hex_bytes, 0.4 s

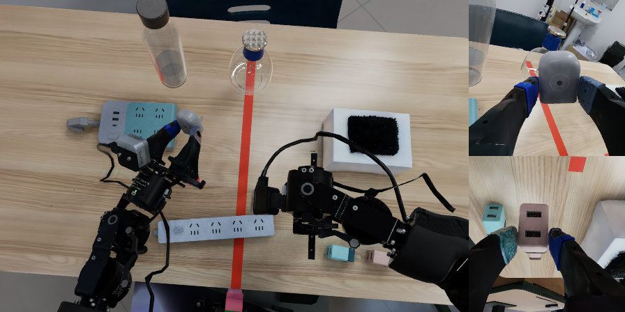R 155 664 70, 26 97 0, 8 -2 100, 26. L -68 591 202, 47 4 88, 81 -42 -41, 36. Camera 769, 2 97 25, 100 -2 0

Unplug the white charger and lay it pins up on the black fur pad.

6B4773AC08E85D98BED8A7B0A0882C5C5B6A7C3BF7
